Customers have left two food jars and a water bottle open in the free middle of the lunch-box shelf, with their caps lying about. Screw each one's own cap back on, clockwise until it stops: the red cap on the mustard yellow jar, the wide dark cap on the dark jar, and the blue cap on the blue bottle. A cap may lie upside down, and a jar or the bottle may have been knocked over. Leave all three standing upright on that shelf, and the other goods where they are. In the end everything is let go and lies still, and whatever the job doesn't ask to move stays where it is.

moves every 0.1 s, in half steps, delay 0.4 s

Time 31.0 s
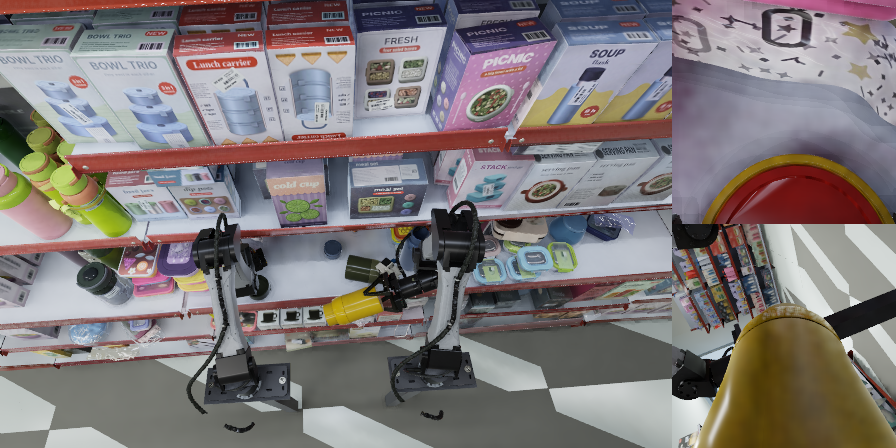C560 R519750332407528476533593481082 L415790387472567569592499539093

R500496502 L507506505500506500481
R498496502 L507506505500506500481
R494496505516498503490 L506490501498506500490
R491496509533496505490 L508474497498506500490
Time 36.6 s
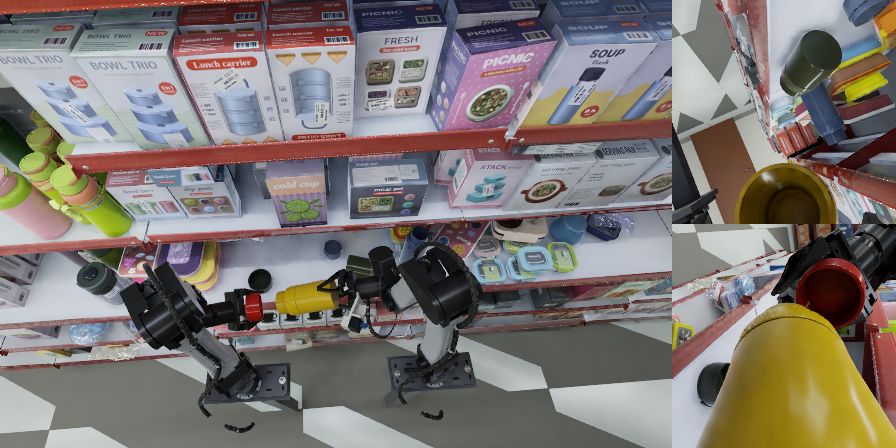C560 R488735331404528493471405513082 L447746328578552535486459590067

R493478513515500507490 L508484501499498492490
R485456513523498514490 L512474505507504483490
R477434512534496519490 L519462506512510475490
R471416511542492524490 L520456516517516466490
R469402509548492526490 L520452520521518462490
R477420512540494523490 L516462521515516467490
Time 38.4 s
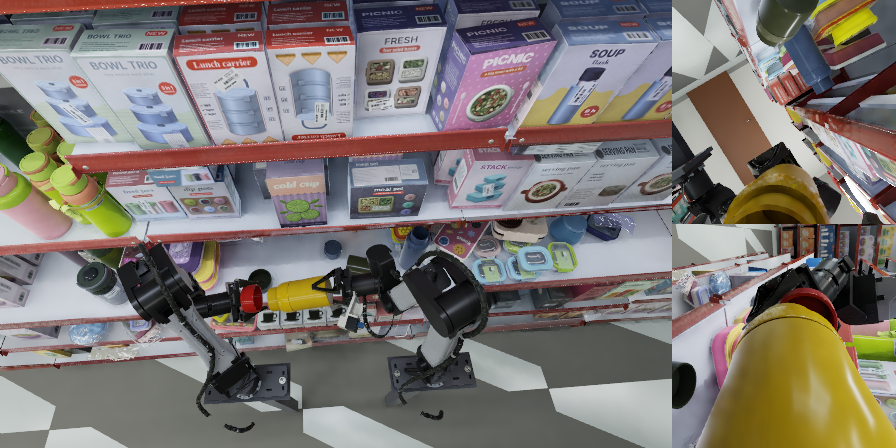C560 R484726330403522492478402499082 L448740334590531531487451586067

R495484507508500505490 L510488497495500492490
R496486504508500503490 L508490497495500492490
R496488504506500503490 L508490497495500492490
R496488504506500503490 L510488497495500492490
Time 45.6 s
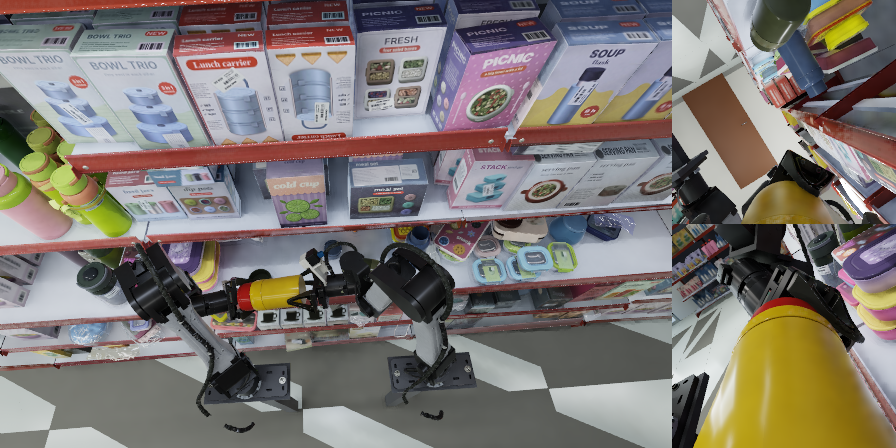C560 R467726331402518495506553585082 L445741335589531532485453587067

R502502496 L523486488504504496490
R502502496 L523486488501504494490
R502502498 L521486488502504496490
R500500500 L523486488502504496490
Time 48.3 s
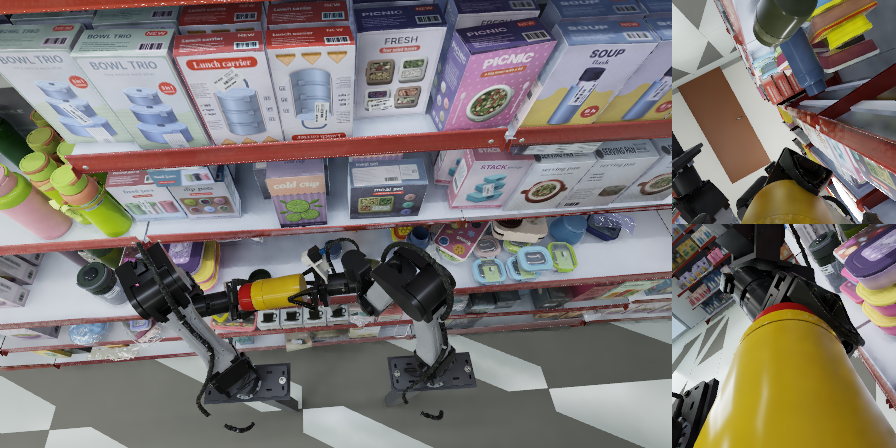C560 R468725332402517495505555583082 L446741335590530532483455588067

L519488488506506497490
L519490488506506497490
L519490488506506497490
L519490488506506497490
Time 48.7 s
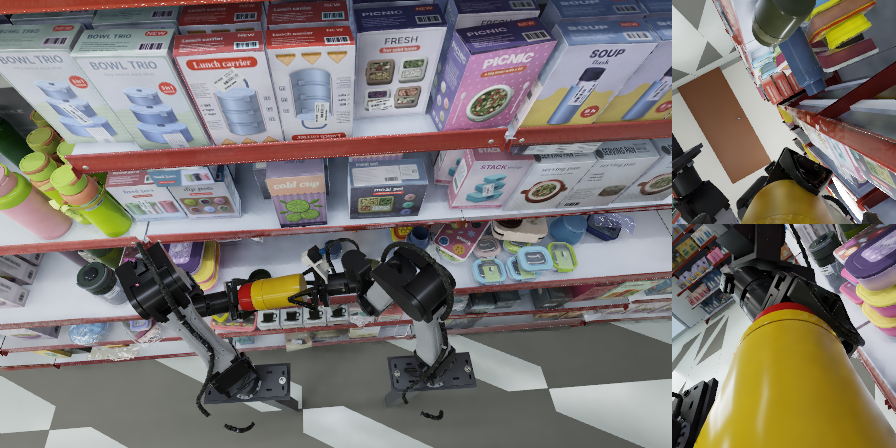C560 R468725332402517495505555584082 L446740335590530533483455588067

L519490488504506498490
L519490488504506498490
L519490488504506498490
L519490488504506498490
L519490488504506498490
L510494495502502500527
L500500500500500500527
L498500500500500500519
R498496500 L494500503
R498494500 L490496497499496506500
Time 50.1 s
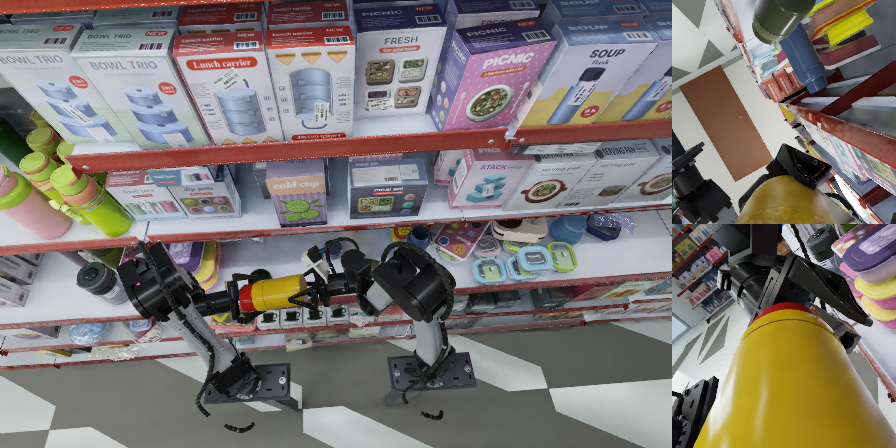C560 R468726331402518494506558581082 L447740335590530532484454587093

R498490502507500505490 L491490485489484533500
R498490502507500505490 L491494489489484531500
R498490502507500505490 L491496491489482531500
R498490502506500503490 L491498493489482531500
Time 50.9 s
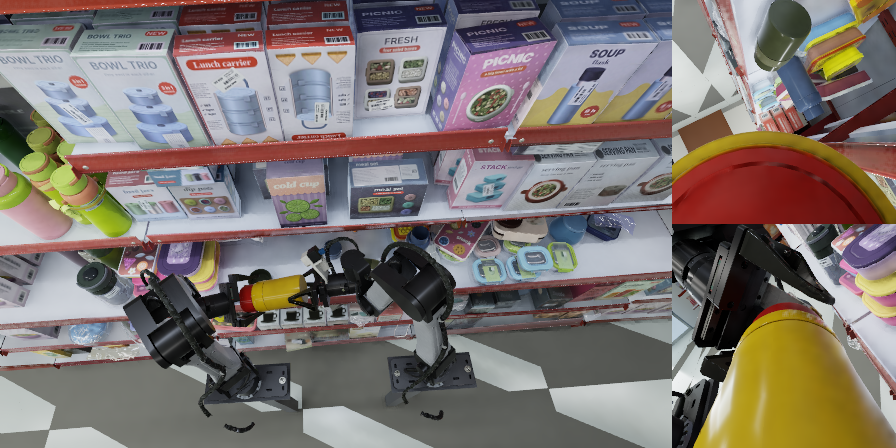C560 R468727331402519494506559581082 L447732331578548540483455588093

R498490502506500503490 L486504497489476537500
R498490502506500503490 L484504499491474539500
R498490500506500503490 L482502502493472539500
R498490502506500503490 L481500510496470541500
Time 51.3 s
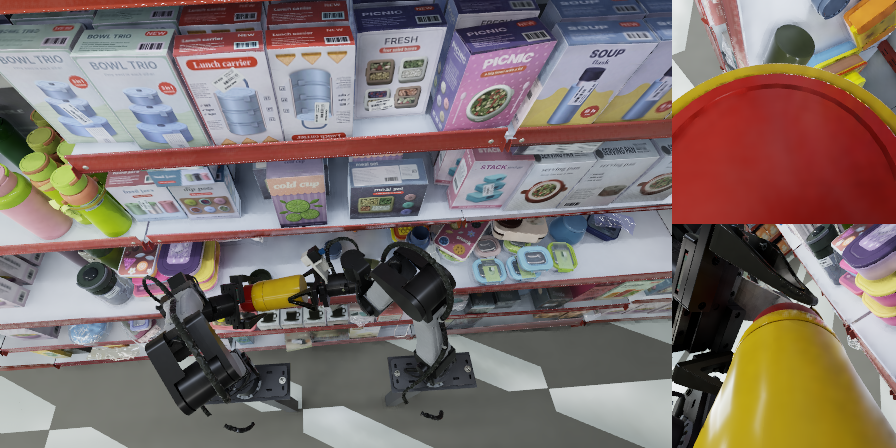C560 R468727331402519494506559581082 L449730329568560542485455588093

R500492502506500503490 L479500516497468538500
R500490502506500503490 L487502529507476532500
R500490502506500503490 L492506541516484525500
R500490502506500503490 L489516537514488517500
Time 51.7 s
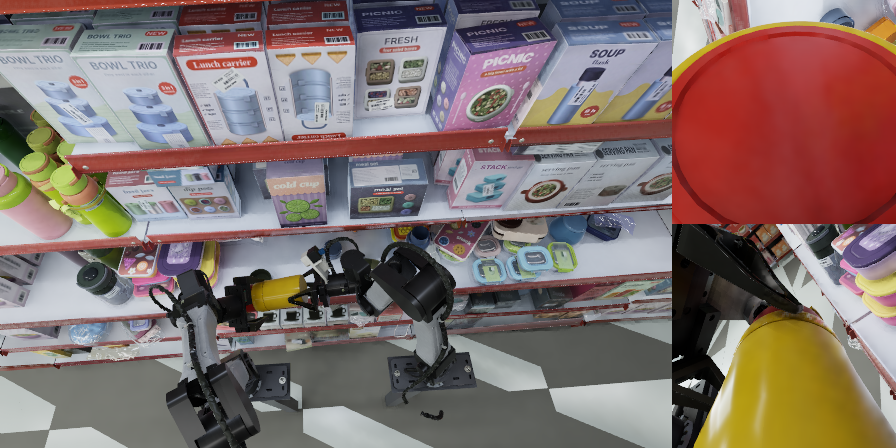C560 R468727331402519494506559581082 L451728327555571543487456589093

R500490502506500503490 L485520533509490513500
R500490502506500503490 L481512530509488511500
R500490502506500503490 L480506526509490511500
R500490502504500504490 L480502522509490509469
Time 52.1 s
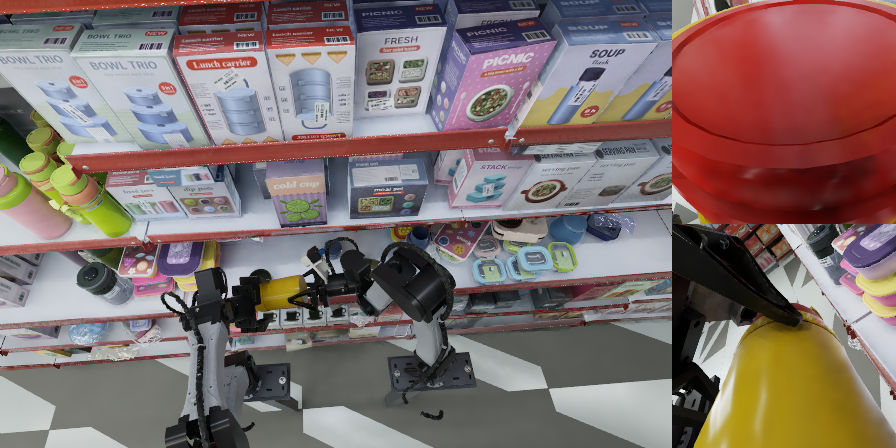C560 R468727331402519494506559581082 L454729327545577544490455589093

R500492502 L480502520509492509469
R500492504504502504490 L481504516507492509481
R500492504 L483504512507492507481
R500492504 L483504512507492507481
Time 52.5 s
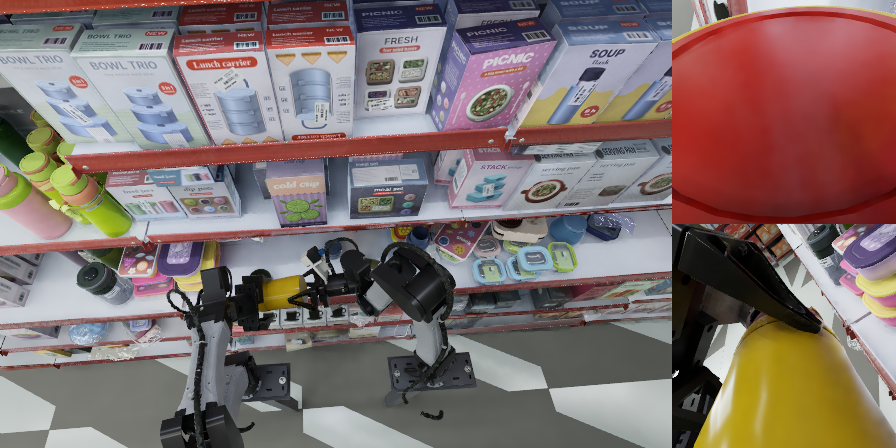C560 R467727331402519493506558581082 L454730329544577546490454588081

R500492504 L483504512507492507490
R500492504 L483504512505492508490
R500492504 L483504512505492508490
R500492504 L485504511505492508490
R500492504 L485504511505494508490
R500492504 L487504511505492508490
R500492502 L485506509505492506490
R500492500 L485504509505492506490
R498494500 L485506507503492506490
R498494500 L487506507503492506490
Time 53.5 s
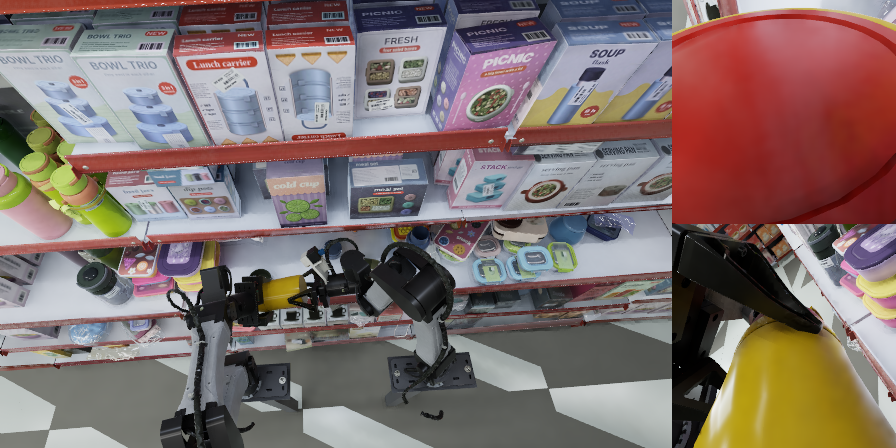C560 R467727331402519494506557582082 L454730329544577546490453588081

R500494500 L487506507503492506490
R500494500 L487506507503492506490
R498494500 L487508507501492506490
R498494500 L487508507503492506490
R498492500 L487506507501492506490
R500494500500500502514 L485506507501492506490
R500494500500500502512 L485506507501492506490
R500494500500500502511 L485504507503492506490
R504520496489498493500 L491490517508496503490
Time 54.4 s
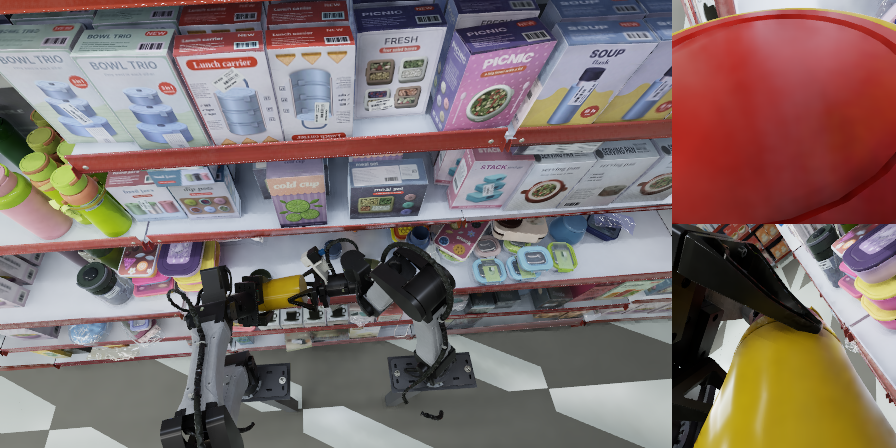C560 R468727331402519495506556582082 L454730329544577547490452587081

R505542493481498486500 L494480525514498503490
R505552492476498482500 L494476529516498503490
R525554486474496480500 L494476529516498503490
R545554484472494478500 L494474529516498501490
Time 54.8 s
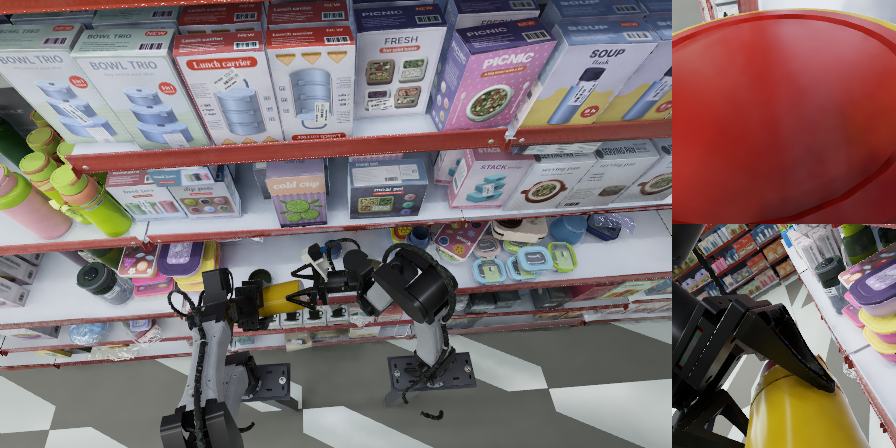C560 R467719332401510496502548588092 L452734326541581542489459590081

R570554480472492476500 L496474528518500500490
R588558474470490475500 L496474528518500500490
R584560479468494475500 L492486541523504510490
R575558485468498477500 L486500551528506518490
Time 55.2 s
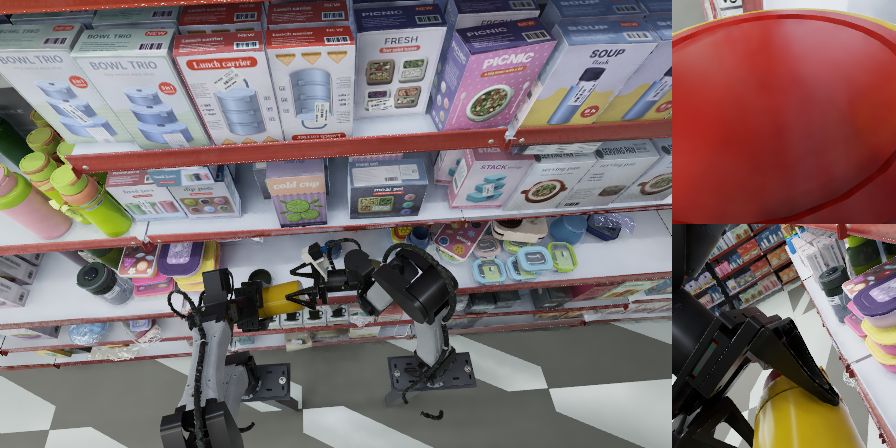C560 R468717333400508496500546589093 L452734326539582542488459590081

R549562482466498479500 L467522581536506541490
R528566475464496479500 L451534609545508560490
R515570471462494479500 L441536628551506576490
R512570473462494479500 L432530641554500584490
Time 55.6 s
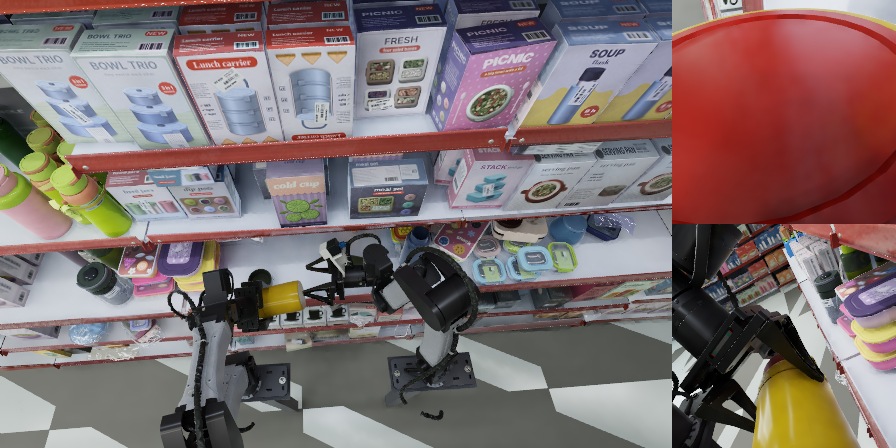C560 R479715335400508497501543590093 L452735327538582542489459590081

R512570475462496479500 L428502657562492587490
R512570475462496479500 L423476675570484588490
R512570477462496479500 L424448685580476587490
R510570475462496479500 L428428689584470587490
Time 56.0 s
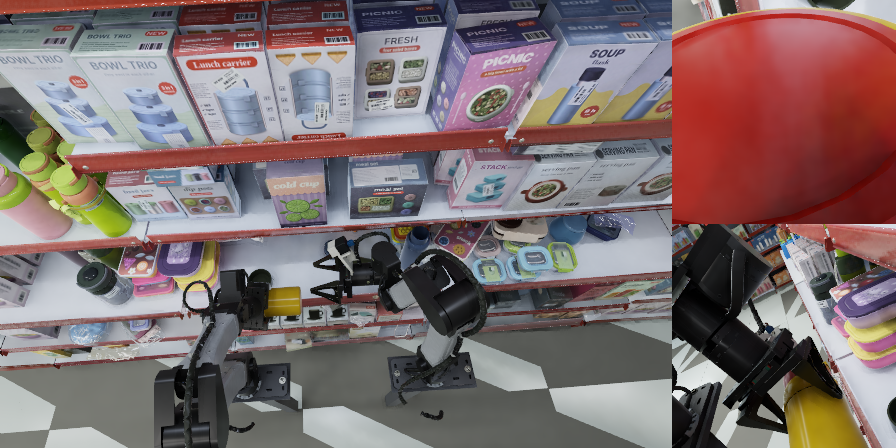C560 R482714335400508498502542591093 L447751331517590540509458590081

R510570475462498479500 L440412686587466581490
R510570477462498479500 L454400683591466576490
R512570479462498479500 L464396658589464572490
R512568479462498479500 L469398629585462571490
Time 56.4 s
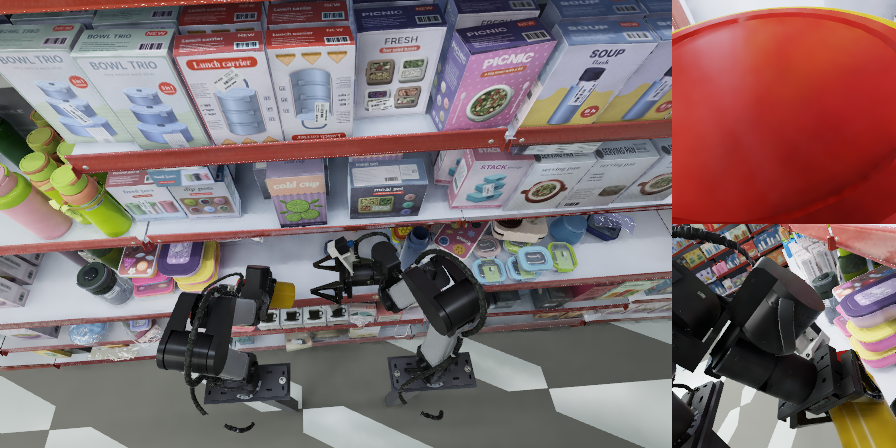C560 R482714335400508497501542591093 L439761344480584551529456585081

R510568479462498479500 L481420600567468574490
R510568477462498479500 L489442581551472576490
R510568477462498479500 L498466564526486572490
R510568479462498479500 L503480556506496566490
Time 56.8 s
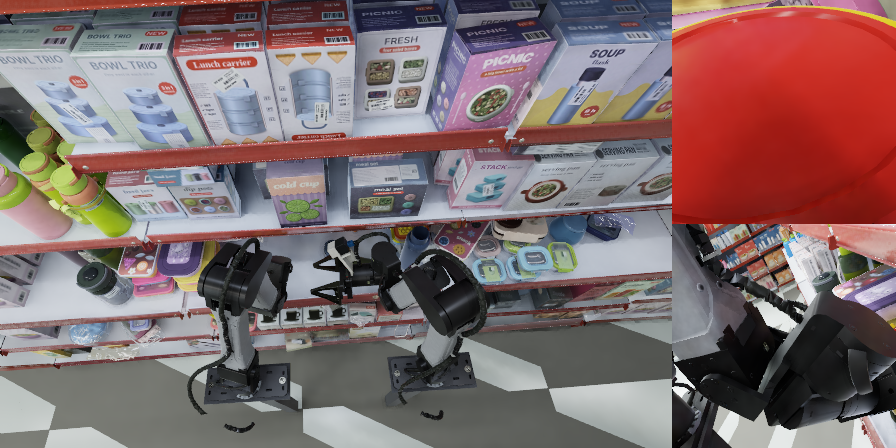C560 R482714335400508497501542591093 L436760363451556566543449575081

R510568479462498479500 L502478548493504557490
R510568479462498479500 L504476548486512551490
R510568479462498479500 L504476546482518546490
R510568479462498479500 L506478548477522540490
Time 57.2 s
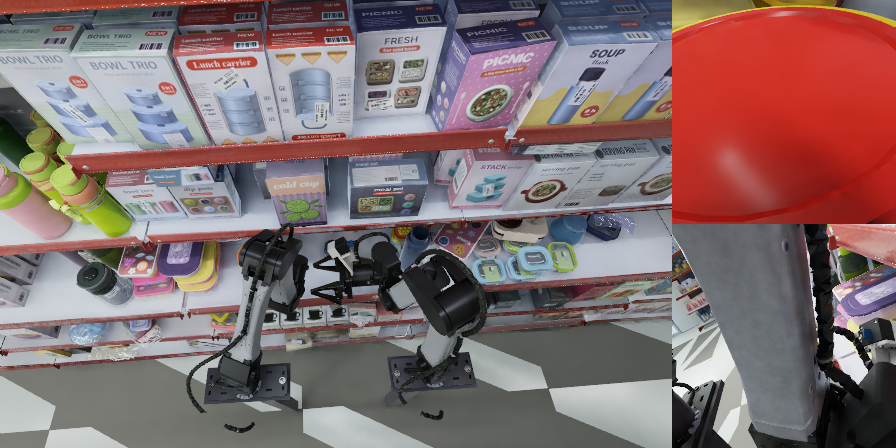C560 R482714335400508497501542591093 L437764372437534570558461572081

R510568479462498479500 L506476546487518529490
R510566479462498479500 L500472544496514520490
R508560481466498481500 L495478535505506512490
R507548485473498484500 L496486526510502505490
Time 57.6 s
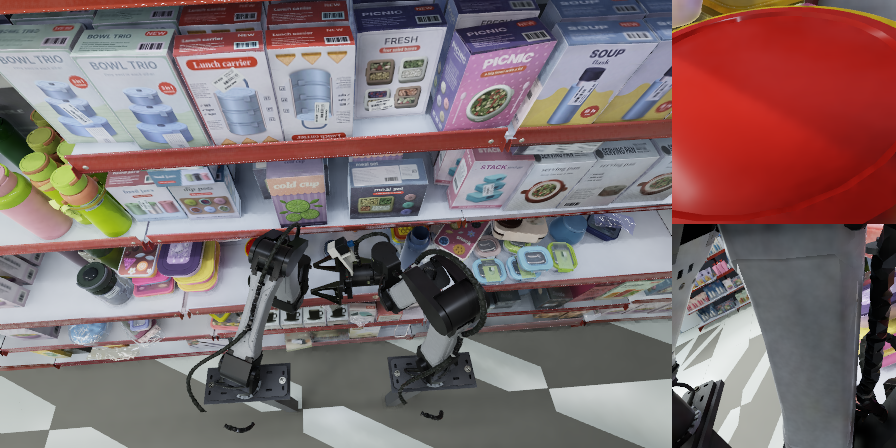C560 R482714335400508497501542591093 L439767377437530572572490568081

R505540490477498488500 L498492524516498501490
R505536490479500488500 L498492524520496498490
R505534490479500488500 L498488526524496498490
R505532490481500490500 L498492522520496498490
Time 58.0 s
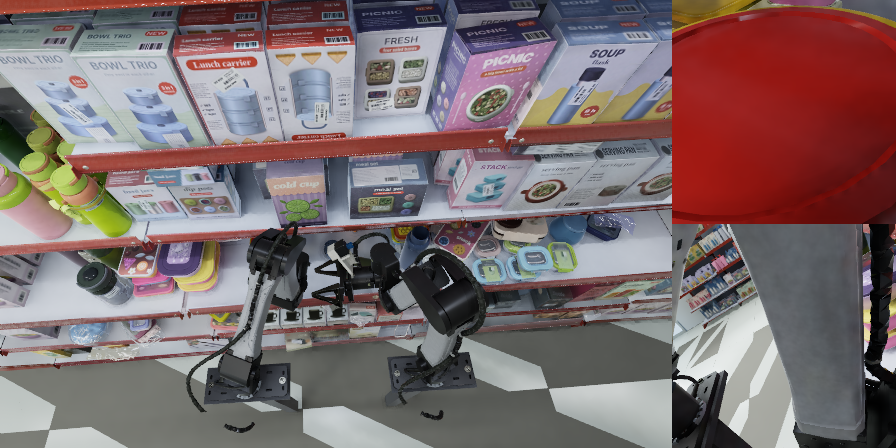C560 R483718334401512496502548587093 L439770380440532573579507561081

R505532492481500490500 L495500516516496499490
R505530492481500490500 L497508512514498497490
R505530492481500490500 L497508510512498497490
R505530492481500490500 L497506508508500495490
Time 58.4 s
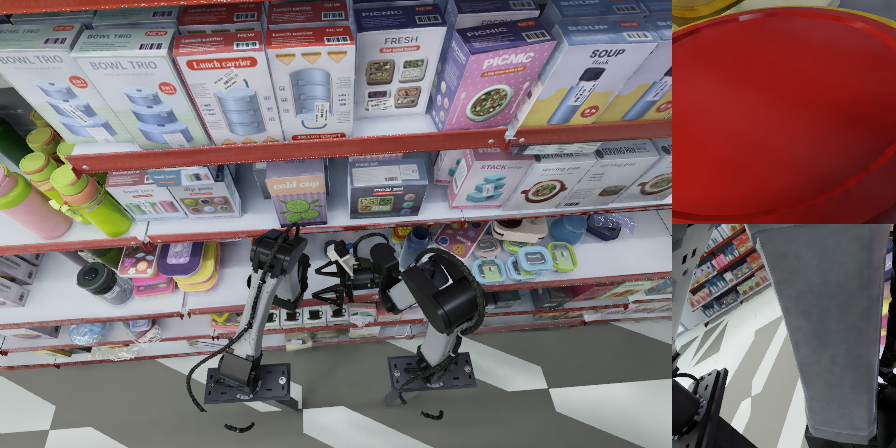C560 R483719333401513496502549587093 L439772381440530574579506562081

R503530492481500490500 L499506508506500495490
R503530492481500490500 L499508506506500495490
R505530492481500490500 L499508506506500495490
R505530493481500490500 L499508508506500495490
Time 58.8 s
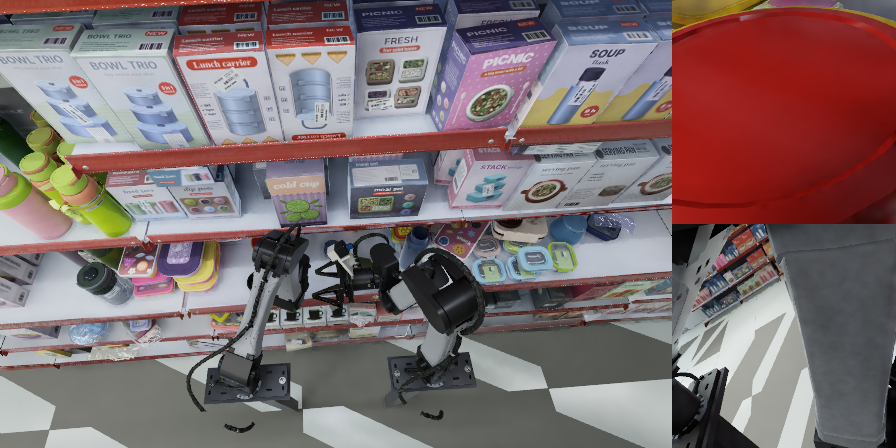C560 R483719333401513496503550587093 L439772382438526574577504563081

R505530492481500490500 L499508508506500495490
R503530492481500490500 L499508506504500496490
R503530492481500490500 L499508506
R505530492481500490500 L499508506
R505530493481500490500 L499508506504502496490
R505530492481500490500 L499508506504502496490
R503530492481500490500 L499508506504502496490
R503530492481500490500 L499508506
R503530492481500490500 L499508506
R505530492481500490500 L499508506
R505530493481500490500 L499508506
R505530493481500490500 L499508506
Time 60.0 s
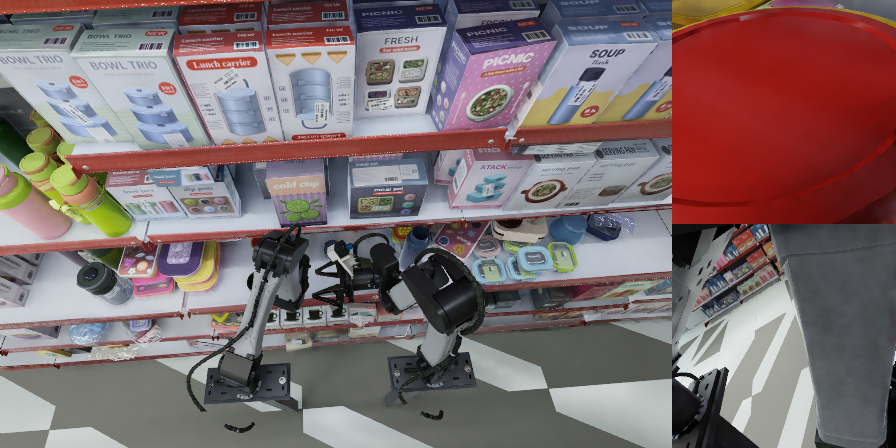C560 R483719333401513496503550587093 L439772382438526574577504563081

R503530492481500490500 L499508506
R503530492481500490500 L499508506
R503530492481500490500 L499508506
R505530493481500490500 L499508506
R505530493481500490500 L499508506
R505530492481500490500 L499508506
R503530492481500490500 L499508506
R503530492481500490500 L499508506504502496514
R503530492481500490500 L499508506504502496514
R505530492481500490500 L499506506504500496511
R505530493481500490500 L499496506506498497500
R505530493481500490500 L499490510508498497500
R503530492481500490500 L499488510510498497500
R503530492481500490500 L506484497510496497500
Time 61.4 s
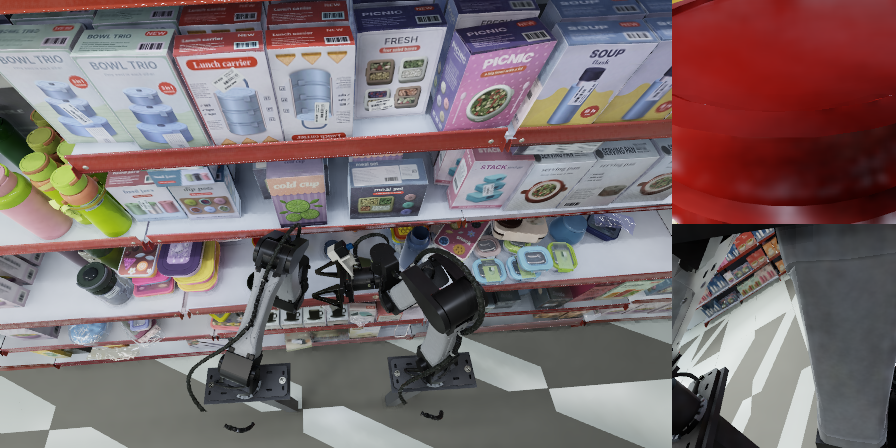C560 R483719333401513496503550587093 L439774381440528575579505562093

R503530492481500490500 L511480485510496497500
R505530492481500490500 L515476471510492499500
R505530492481500490500 L519470462510490499500
R505530492481500490500 L535470463508496497500
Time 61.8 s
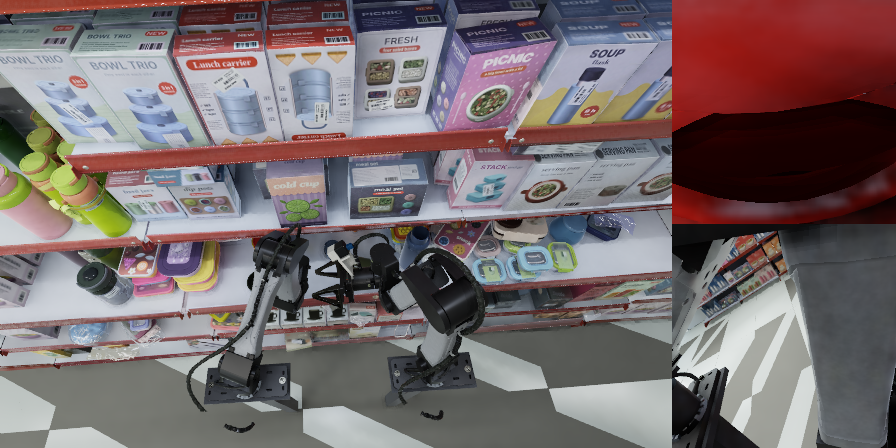C560 R483719333401513496503550587093 L439774381440529574579505562093

R505530492481500490500 L547468466506502495500
R503530492481500490500 L540504456477516490500
R503528492483500491500 L527542441449528486500
R503524494485500491500 L495530422430528478500
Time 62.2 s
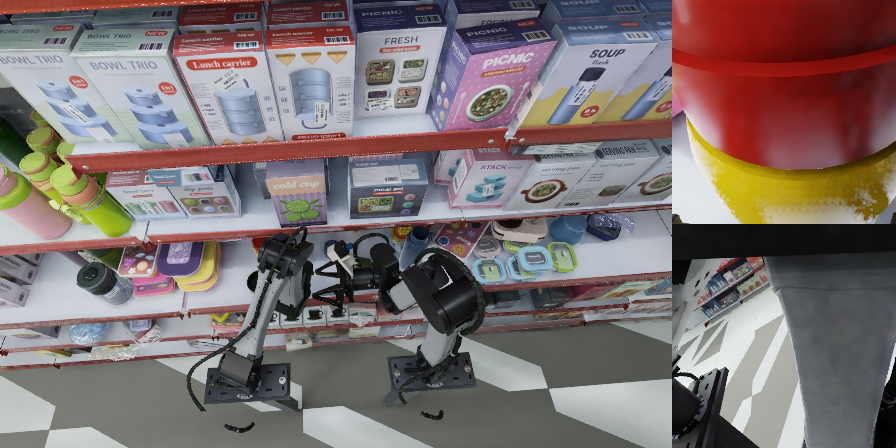C560 R483719333401513496503550587093 L442776376440531574579507561093

R504522496485500493500 L474506408419524473500
R504520496487500493500 L466470409427518464500
R502518496487500493500 L472454412434516460500
R501518494487500493500 L482460413440518459500
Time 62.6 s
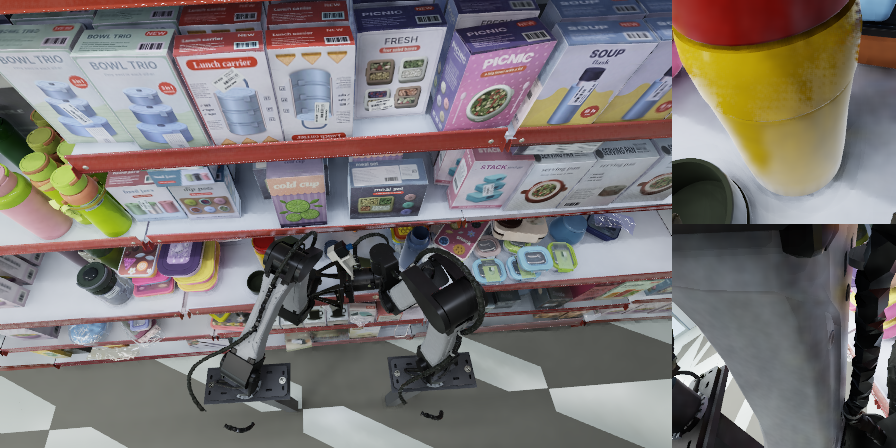C560 R483720333401514495503552586093 L448779366450546573585514550093

R502516496490500495500 L486466407440520459500
R502516496490500495500 L478456456467516465500
R502516496490500495500 L466440505491510469500
R502516496490500495500 L476482520498508480500
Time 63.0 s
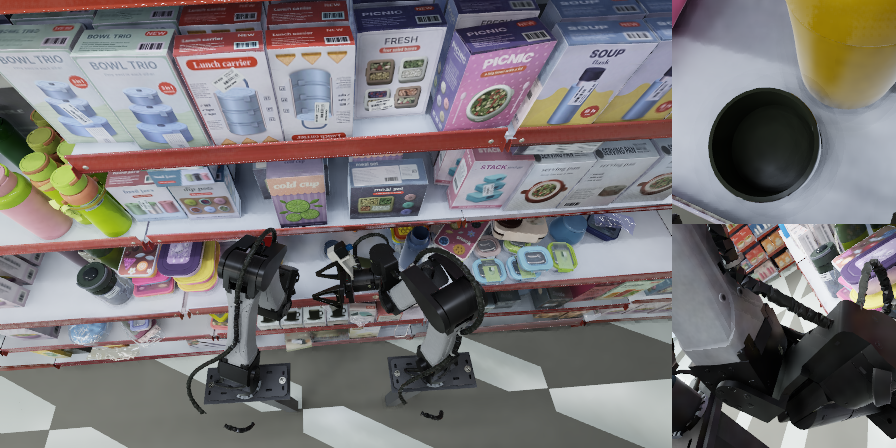C560 R483720333401515495504553585093 L439772351466579551591513540093

R504516498490500495500 L488524523495510488500
R504516498490500495500 L502540518494510497500
R502514496490500495500 L502534518498508498500
R502514496492500495500 L499504532508506501500
